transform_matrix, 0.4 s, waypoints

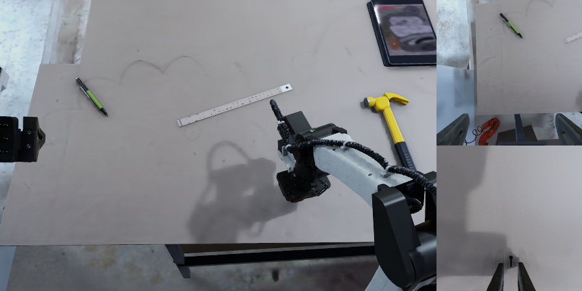R 279 -195 22, -8 -3 -100, 31 -95 0, 15. L 280 340 312, 47 0 -88, -3 -100 -1, 94. Camera -4 4 874, 44 -1 -90, 0 -100 2
right matrix: 0.947 0.311 -0.078 0.279 0.310 -0.950 -0.030 -0.195 -0.083 0.004 -0.997 0.022; gripper: 0.015
left matrix: 0.880 -0.028 0.474 0.280 -0.030 -1.000 -0.003 0.340 0.474 -0.012 -0.880 0.312; gripper: 0.094

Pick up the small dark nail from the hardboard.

right matrix: 0.944 0.311 -0.106 0.277 0.309 -0.950 -0.038 -0.197 -0.113 0.003 -0.994 0.014; gripper: 0.014
left matrix: 0.880 -0.028 0.475 0.280 -0.030 -1.000 -0.003 0.340 0.474 -0.012 -0.880 0.312
